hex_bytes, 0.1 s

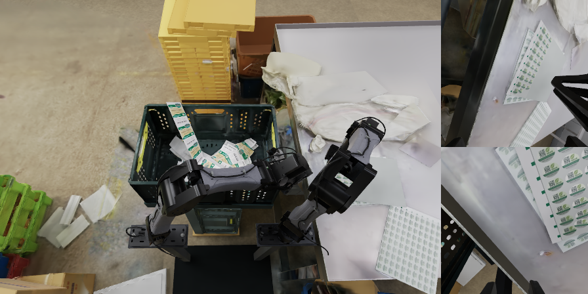R 416 868 385, -1 100 1, 85 1 -53, 28. L 275 835 340, 65 70 30, 61 -71 34, 80. Camera 1008, -1 88 48, 100 1 0

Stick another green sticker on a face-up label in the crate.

81887A81A7FD80D844B137D88338737D17F2817219
